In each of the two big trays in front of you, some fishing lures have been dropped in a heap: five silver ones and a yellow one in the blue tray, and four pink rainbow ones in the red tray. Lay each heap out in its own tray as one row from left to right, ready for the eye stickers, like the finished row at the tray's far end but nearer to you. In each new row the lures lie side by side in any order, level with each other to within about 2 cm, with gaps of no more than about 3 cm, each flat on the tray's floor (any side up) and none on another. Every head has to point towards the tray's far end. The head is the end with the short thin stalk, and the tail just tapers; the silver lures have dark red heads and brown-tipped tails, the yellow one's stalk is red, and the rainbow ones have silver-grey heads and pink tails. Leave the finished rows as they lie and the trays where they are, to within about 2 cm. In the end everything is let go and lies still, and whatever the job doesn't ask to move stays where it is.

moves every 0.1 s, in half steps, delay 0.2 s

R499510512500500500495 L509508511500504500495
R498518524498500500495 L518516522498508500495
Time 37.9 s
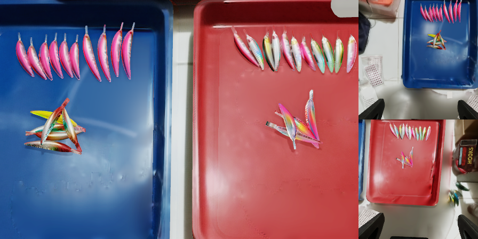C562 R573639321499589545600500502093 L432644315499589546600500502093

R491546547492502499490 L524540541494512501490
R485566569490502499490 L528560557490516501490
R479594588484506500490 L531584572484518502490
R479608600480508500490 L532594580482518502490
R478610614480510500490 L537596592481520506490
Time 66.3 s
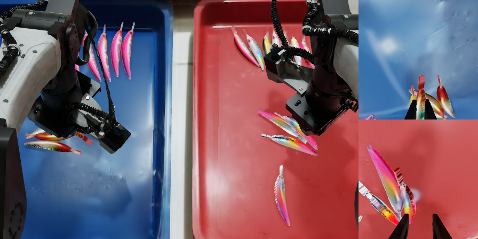C562 R558708359503600497577500564030 L462705356503600498446499416011

R482436498498562504500 L483446474510442497500
R479456494496586504500 L475468465507420495500
R477470494495602506500 L470484461507406495500
R474478497497620506500 L468488462509390495500
R474478499498632504500 L469484467513382495500
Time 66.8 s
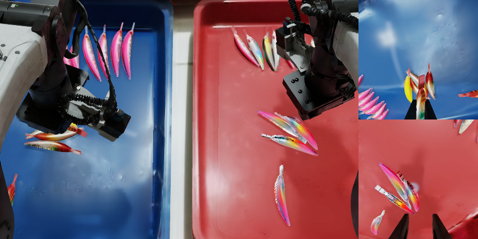C562 R556702361502600498597499525030 L457699348503600497480498402011

R474474503500642504500 L469480473517372496500
R471472505500648504500 L469480473519366496500
R472472501500654504500 L467482472519364496500
R474474501500656504500 L467486470517362496500
R474474499500652504500 L468486475517366496500
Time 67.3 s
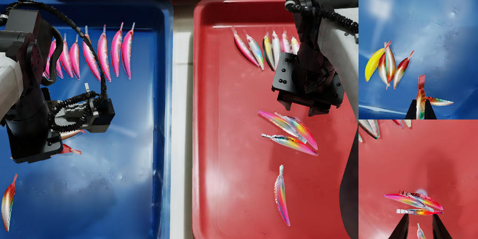C562 R553702362500600498588499452030 L450699337502600498544497410011

R476474501500648504500 L470488477519368496500
R476476501499638506500 L474490483518376498500
R478478502499630506500 L475492487520384498500
R482490498497614506500 L478504498520398498500
R484504496498600504500 L482516502521410496500
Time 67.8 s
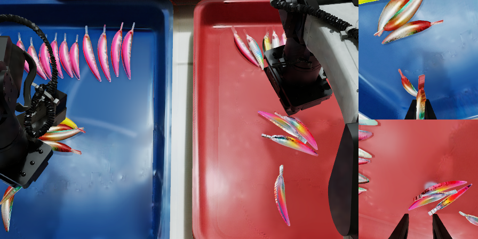C562 R549702361499600502513502401030 L443699326501600500595499469011

R486508495498576504500 L487544507514430497500
R490510495498556504500 L491564507506446499500
R492510495498536504500 L497556512506464499500
R495508493498520502500 L499548514506478499500
R496502496498510502500 L499530514508486499500
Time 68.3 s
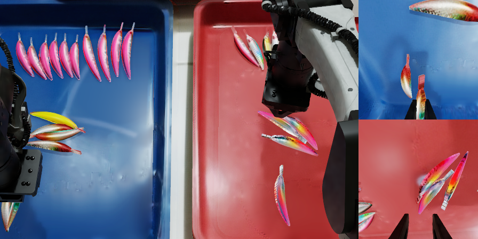C562 R547705360499600501474501404030 L441707322500600499600500502011

R494496495 L498516516510488499500
R496492498 L498512516510490499500
R496490498 L499512514510492499500
R496490498 L499512514508492499500
R496490498 L499512512508492499500
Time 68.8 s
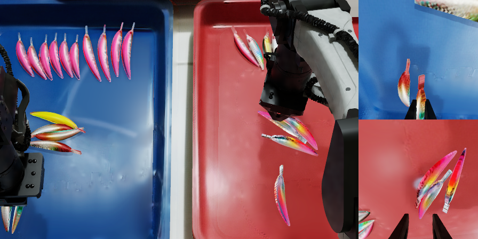C562 R547707360499600501469500405030 L441709322500600499600500505011

R496490498 L499510512508492499500
R496490498 L499510512508492499500
R496490498 L499510512508492499500
R496490496 L499510512508492499500
R496490498 L499510512508494499500
R496490498 L499508512508494499500
R496490498 L501506510506496499500
R498490498 L501504508506498499500
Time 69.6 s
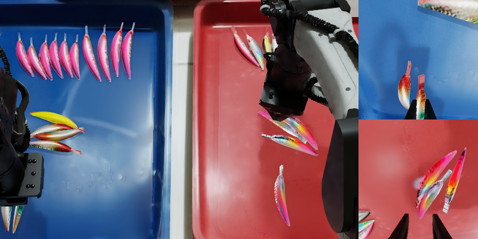C562 R547707360499600501469500405030 L441710322500600500600500507011

R498490498 L501502506
R498490498 L499502506
R498490498 L499500506
R498490498 L499500506
R500490498 L501500506
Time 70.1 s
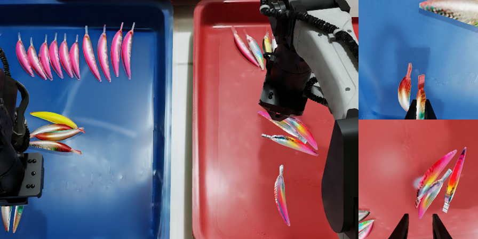C562 R546706360499600501470500405030 L441710322500600501600500508011

R500490498 L501500506
R500492496 L501500506
R501494494 L501500506
R501494494 L501500506
R503494494 L502500504
R503494494 L502500504
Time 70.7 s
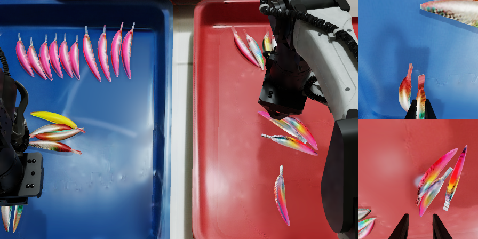C562 R546706360499600501470501405030 L441711323500600501600500508011

R503494494
R503494494 L502498504
R503494494
R500496496
R502496496
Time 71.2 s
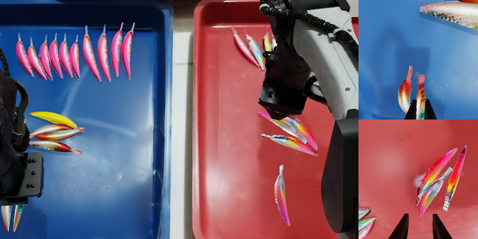C562 R546706360499600501470500405030 L441711323500600502600500508011

R502494496
R498496498 L502464504504500500514
R496494500502500500500 L501430506510500501512
R492506499 L509426511502516500507
R490518499 L518430516496532500500
R492522499 L521448528492558499500
R496524500 L523468531490580501500
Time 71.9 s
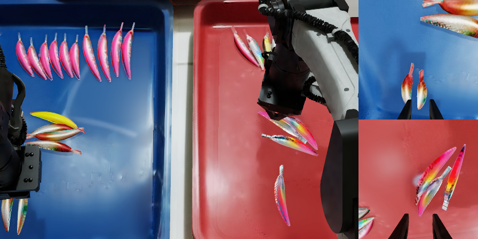C562 R545707359499600500470500405030 L441702328500600507600500503023

R499520506 L526486539486604501500
R499518508 L527494549488620503500
R499518508 L528494557490634501500
R499520506504500500500 L530496559490644501500
R499520506 L528496559488650501500
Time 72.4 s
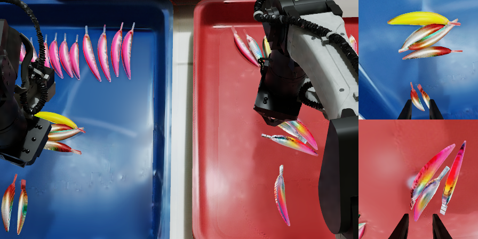C562 R545709358499600499470499405030 L444700343502600505584501446023

R499518506 L528498557488654503500
R499518506 L529500551488650503500
R500518502 L528502543488644503500
R500514504 L525508535490630503500
R500514504 L523516529490616503500
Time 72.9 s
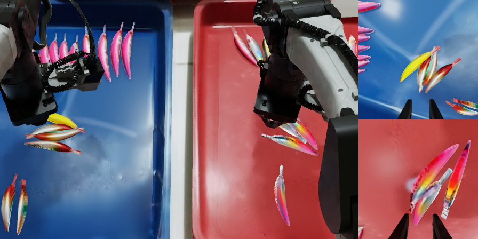C562 R545711358499600500470499405030 L449700361503600504516504401023

R499510506 L520524518492592503500
R499510506 L519528514494572503500
R500510504 L507532493490546503500
R500510504 L496532483488528501500
R500510504 L496526483490518501500
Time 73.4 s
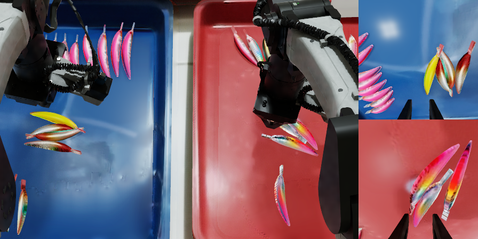C562 R545711358499600500470499405030 L451703366503600502474503403023

R500510504 L498524484490512501500
R502510504 L501518488492510501500
R502510504 L503514492494508499500
R500510504 L503514492494508499500
R500510504 L503514492494508499500
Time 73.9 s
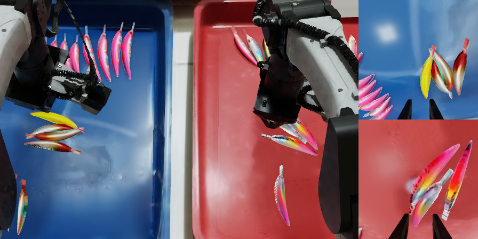C562 R545711358499600500470499405030 L451705365503600500469501405023

R500510504 L503514492494508499500
R500510504 L503514492494506499500
R500510504 L503514492494506499500
R500508504 L503514492494506499500
R499502506 L503514492494506499500
R502500504 L503514492494506501500
L503514492494506499500
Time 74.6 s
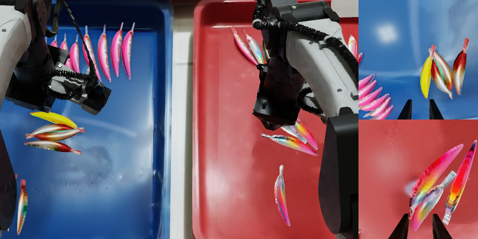C562 R545712359499600500470500405030 L451705365503600500469501405023

L503514492494506499500
L503514492494506499500
L503514492494506499500
L503514492494504499500
L503514492494504499500
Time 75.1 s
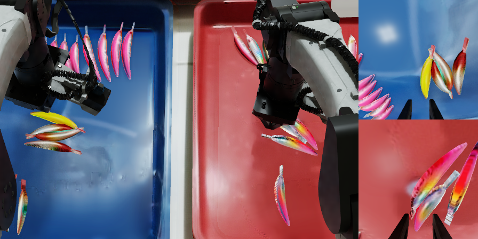C562 R545713359499600501470500405030 L451705365503600500468501405023

L503514492494504499500
L503514492494504499500
L503514492494504499500
L503514492494504499500
R500496502 L503514492494504499500
L503508494494504499500
L503504494
L502500496
L502494496
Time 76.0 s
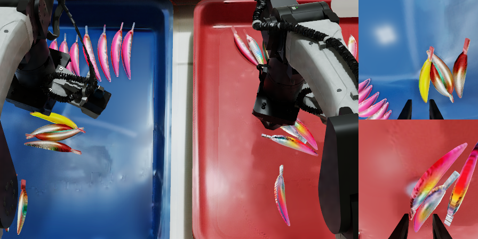C562 R545713359499600501470500405030 L451707365502600498467499406023

L502492496
L502492496
R500496500500500500495 L500500500500500500500
R500496500500500500495 L498510504
R500496500500500500490 L498514504
R500496500500500500490 L498518502
R500496500500500500490 L498518502
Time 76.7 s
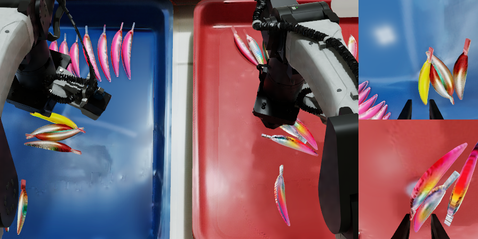C562 R544713359499600501470500405021 L451708365502600497466498406023

R500496502500500500491 L498518502
R500496500500500500492 L498514504
R500496500500500500494 L497514506
R500496502500500500495 L497514506
R500496500500500500495 L498514504
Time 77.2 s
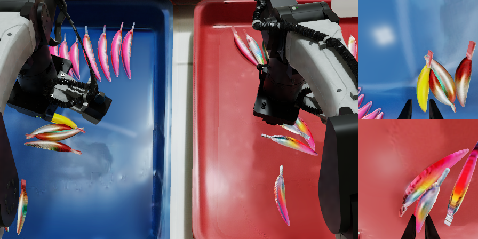C562 R545713359499600501470500405011 L451711364502600497466498406023

R500496502500500500495 L498512502
R500496502500500500505 L498512502
L498506504
L498504504
L498504504
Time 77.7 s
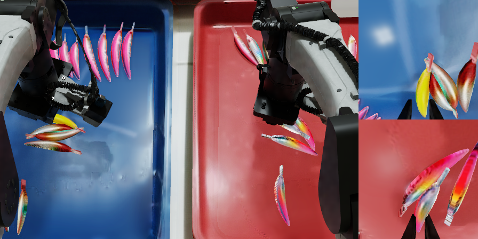C562 R544713359499600501470500405011 L451712364502600497466498406023

L498504502
L498502502
R500502496 L498502502
R501502494 L498502504
R503502494 L498502504
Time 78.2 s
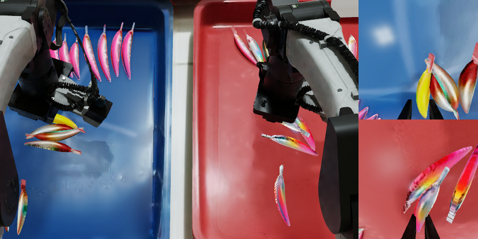C562 R544712360498600502470501405011 L451713364502600497466498406023

R501502494 L498502504
R503502494 L498502504
R501502494 L498502504
R501502494
R501502494
R501504494
R501502494
R501504494
R503502494
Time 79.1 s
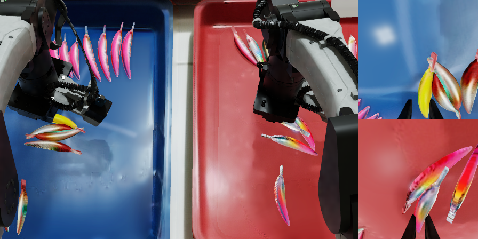C562 R544712360498600502470501405011 L450713365502600498467499406021

R501502494
R501504494
R503504494
R503502494
R501502494
R501502494
R503502494
R503504494
R501502494 L500500500498498500495
R501502494 L500500498498498500495
R501504494 L500498500498498500490
R501502494 L500494500500500500491
R503502494 L500494500500500500493
R503504494 L500494500500498500494
R501504494 L500494500500498500495
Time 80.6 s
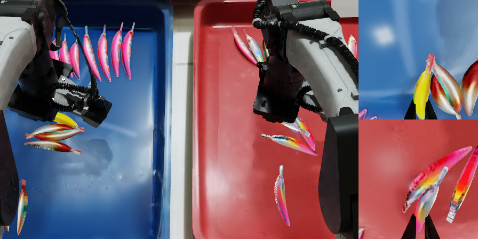C562 R544712360498600502470501405011 L450714364502600497467498406012

R501502494 L500494500500498500495
R503502494 L500494500500498500505
R503502494 L500494500
R501502494 L500494500
R501502494 L500494500
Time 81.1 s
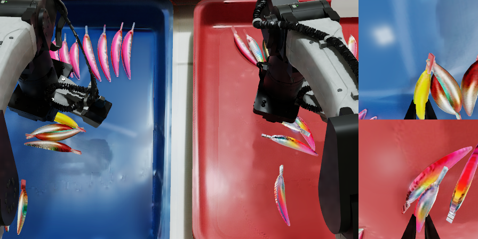C562 R544712360498600502470501405011 L450714364502600497467498406012

R503502494 L500494500
R503502494 L500494500
R501504494 L500494500
R501504494 L500494500
R503502494 L500494500
R501502494 L500494500
R501502494 L500494500
R501502494 L500494500
R501502494 L500494500
R503502494 L500494500
R503502494 L500496498
R500504496
R500504496
R500502496
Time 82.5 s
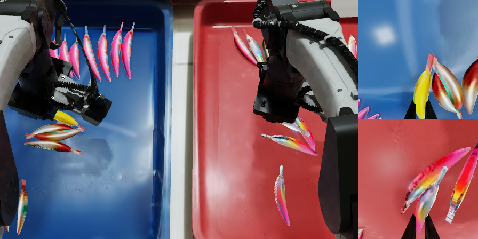C562 R544712359498600501470501405011 L450713365502600497467498406012

R502502496
R500502496
R500502496
R500502496
R500502496
R502502496
R500502496
R500458498504498500500 L500454502506500501500
R500416500508498503500 L500410504512500499500
R503402488508484501500 L499398490510486499500
R504396478508470501500 L501396476510474499500
R508414465510446501500 L510410465512450497500
R508436461512424499500 L518434458513434495500
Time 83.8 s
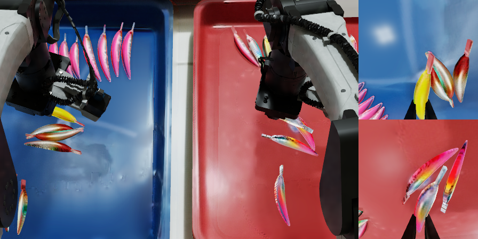C562 R545704358498600502474501403011 L450705364503600499471499404012

R510468443510400497500 L517464437509410495500
R510484441510384497500 L513482435511394493500
R510492439514368497500 L513488433513378493500
R510490443516358498500 L513486437517370496500
R510488445518354500500 L512484441521364496500
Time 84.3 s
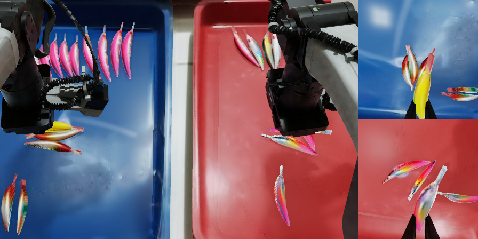C562 R548698344498600498529499404011 L449699346503600497525496403012

R510488447518350500500 L512486441521360496500
R509494453518354500500 L512490447521364496500
R507498456518360500500 L511494455521370496500
R505512472520374500500 L511510469521384496500
R504522482520388500500 L510522477521396496500
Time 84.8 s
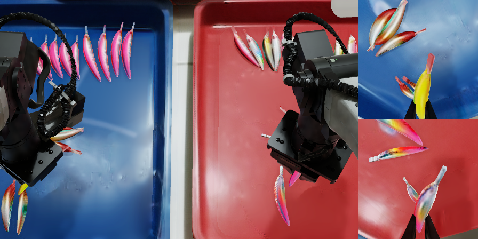C562 R551698329499600496592500460011 L448699327501600500588499453012

R501548494512412501500 L509550491512420497500
R500568500506432501500 L508570499506440499500
R499560510504458502500 L503560510508462501500
R499552512504474500500 L497552512506476501500
R498536516506486501500 L496532516508488501500
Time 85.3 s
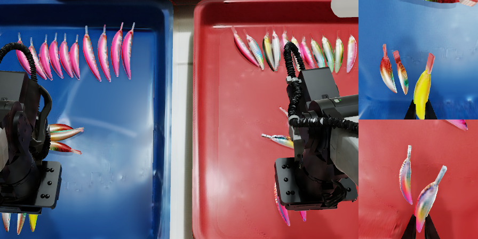C562 R551705322500600494600501510011 L448707317500600499600500501012

R498524516508492501500 L498518520510494501500
R498518516508494503500 L500512518510498501500
R499518514508496503500 L500512516510498501500
R499518512506496501500 L501512514508500501500
R499516512506498501500 L501512514508500501500
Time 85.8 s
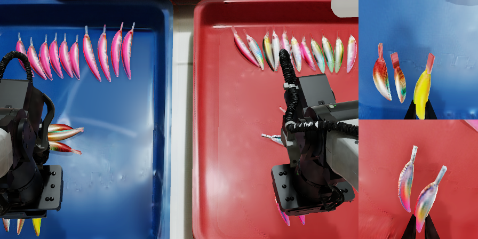C562 R551708323500600494599501515011 L448710317500600499600500506012

R499516512506498501500 L501512512508500501500
R499516512506498501500 L501512512508500501500
R499516512506498501500 L501512512508500501500
R499516512506498501500 L501512512508500501500
R499516514506498501500 L501512512508500501500
R499516514506498503500 L501510512506502501500
R499514512 L501504512506502501500
R499512510 L499502508
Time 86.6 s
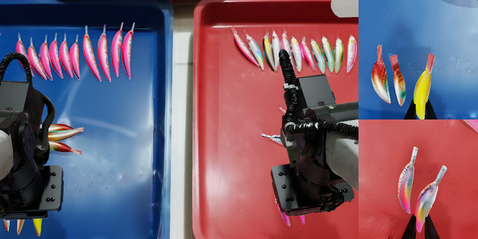C562 R551708323500600494599501515011 L448711318500600501600500506012

R499512508 L500502504
R501512508
R501512508
R501512508
R501512508
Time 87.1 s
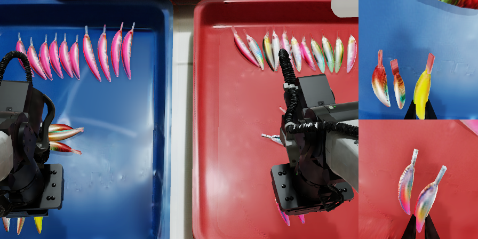C562 R550708323500600495599501515011 L448711319500600502600500506012

R501512508
R499510506
R499508506
R500504504
hold
hold
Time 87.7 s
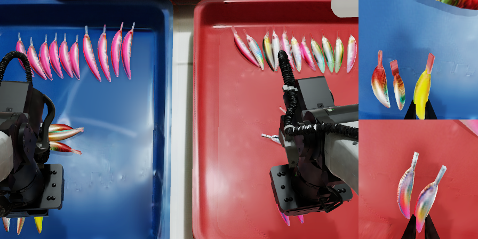C562 R550710324500600496599501516011 L448711319500600503600500506012

hold
R500468504506500501514 L500466502504502498514
R499434506510500501512 L500430504508502499514
R507432513502498500508 L507422507502520500509
R516432522496498500500 L515420512496538500500
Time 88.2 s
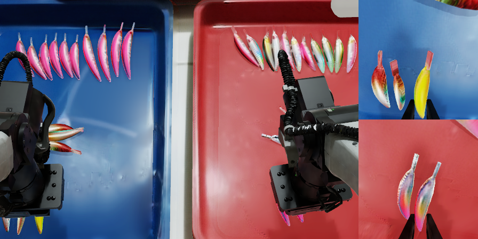C562 R550708324500600496599501517023 L448709319500600503600500506024

R520440542496490500500 L517434526494564501500
R523458549494484499500 L517452528492586501500
R520478554490476497500 L516474536490608503500
R520484560492472497500 L516486540492624503500
R521486567492468499500 L517490546492638503500
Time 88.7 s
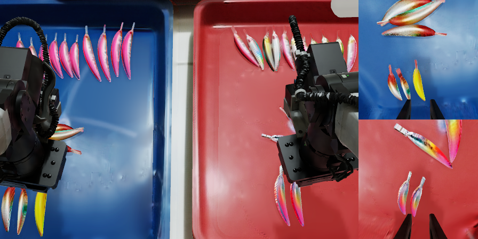C562 R553701337500600498597501524023 L450700330502600505594500465025

R523484571494468499500 L519490548494648503500
R523486569494468499500 L517490550494648503500
R519488564494468499500 L517492546494646503500
R518496554494470499500 L514498540496634504500
R517502548494472499500 L513504533496622504500
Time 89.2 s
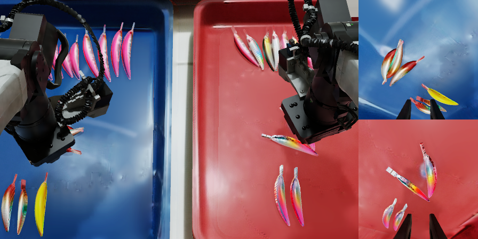C562 R555701353500600499592500540023 L454700344503600503544502410025

R513510533496478498500 L510518515494596503500
R509512525498484498500 L510528505492574503500
R498516500496488500500 L499524494492546503500
R489516491494490499500 L490518495494524501500
R491510491496494500500 L490510497496512502500
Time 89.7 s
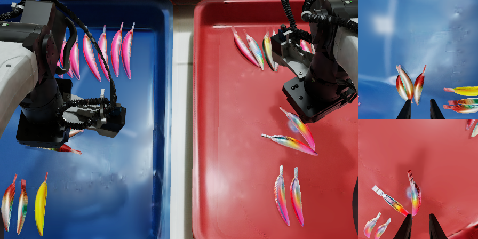C562 R556705361501600498585501552023 L456704349503600499490500400025

R495510491496496500500 L492508497498506502500
R494506495 L496508496
R494504499 L494508495
R494502499 L494506495
R494502499 L496506496
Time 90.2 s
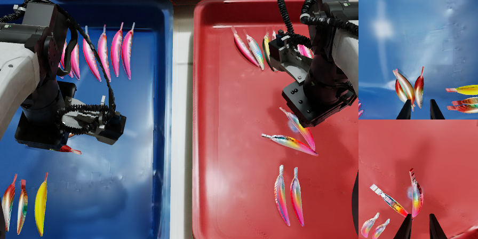C562 R556706360501600497584501553023 L456705349503600500485500401025

R494502499 L496506496
R494502499 L494504495
R494502499 L495504493
R494502499 L495504493
R496502500 L495506493
L496504496
L496504496
L494504495
L496504496
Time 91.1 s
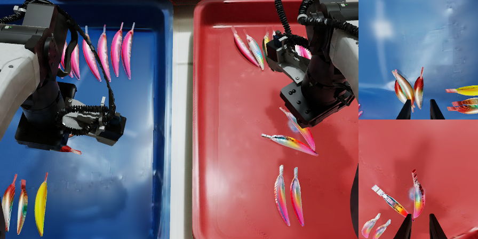C562 R555707360501600496584501554023 L456705349503600500485500401025

L496504496
L494502495
L494502495
L496504496
L496504496
L496502496
L496502496
L494504495
L494504495
L496502496
R498506502500502500508 L494516499498502502495
R496512502502504500508 L493530505498502500495
R496516502502504500505 L494534503
R496518502 L492532499
R496520498 L492524497
R496522498 L494518499
R496522498 L494518499
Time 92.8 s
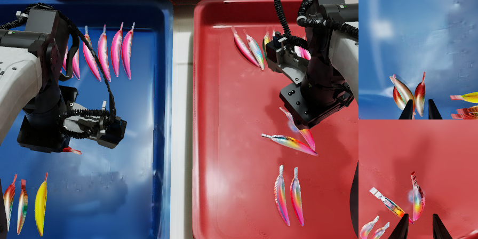C562 R555708360501600497584501554031 L456709349503600500484500401020

R496522498 L494520497
R496522498 L495522493
R496524496 L494520495
R498520496498504500500 L494518495494500501500
R498518496 L494514495
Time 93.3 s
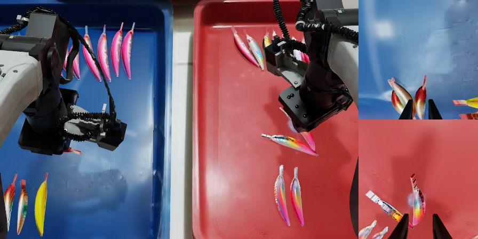C562 R555710360501600497584501554031 L456711349503600500484501401020

R496514498 L494512495
R496510498 L494506495
R498508500 L494504497
R496508500 L494504497
R498508500 L494504497
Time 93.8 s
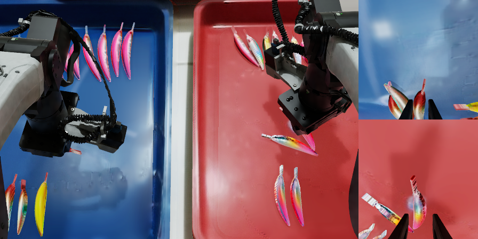C562 R555711359501600496584502554031 L456712349503600499484499401020

R498508500 L494504497
R496506500 L494504497
R498506500 L494504497
R498506500 L494502497
R498506500 L494502497
R498506500 L494502497
R496506500 L494502497
R498506500 L494502497
R498506498 L494502497
R498506496
R498506496
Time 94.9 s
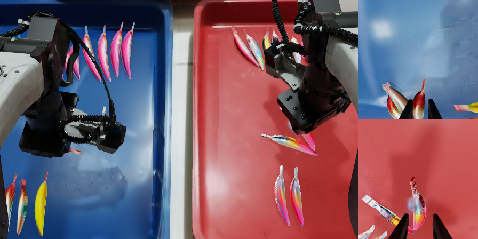C562 R555711360501600496585501553031 L455713349503600498484499401020

R498506496
R498506496
R498506496
R498506496
R500506496
R500506496
R500504496
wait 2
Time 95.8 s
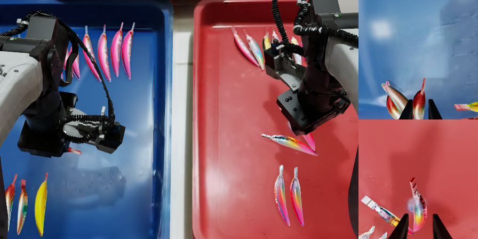C562 R555712360501600496585501553031 L455713349503600498484499401020

hold
hold
hold
hold
hold
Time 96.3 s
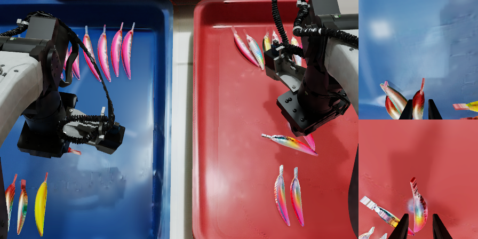C562 R555712359501600496585502553031 L455713349503600498484498401020

R500498502500500500495 L502500500500500500495
R500498502500500500495 L502500500500500500495
R500498502500500500490 L502500500500500500491
R500498502500500500490 L502500500500500500492
R500498502500500500490 L502500500500500500494
